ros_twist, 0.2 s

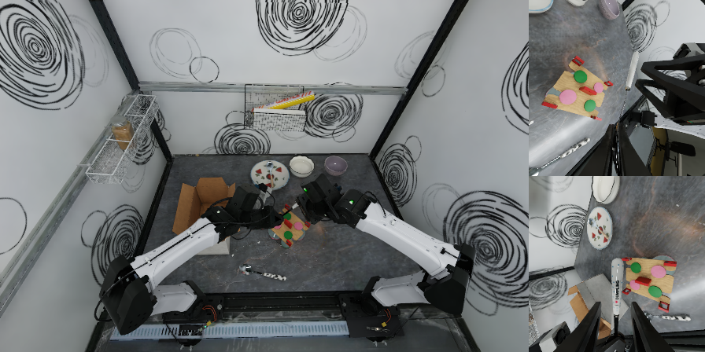R 272 -67 241, 58 27 -77, -60 -50 -63, 39. L 223 11 221, 26 -78 -58, -26 -63 73, 7. Camera -138 82 884, 64 -3 -77, -2 -100 2

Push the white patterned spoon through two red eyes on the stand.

right_twist: {linear: {x: -0.049, y: -0.012, z: 0.048}, angular: {x: -0.13, y: -0.07, z: 0.27}}
right_gripper: {position: 0.040}
left_twist: {linear: {x: -0.014, y: 0.027, z: -0.024}, angular: {x: 0.19, y: -0.13, z: 0.08}}
left_gripper: {position: 0.000}
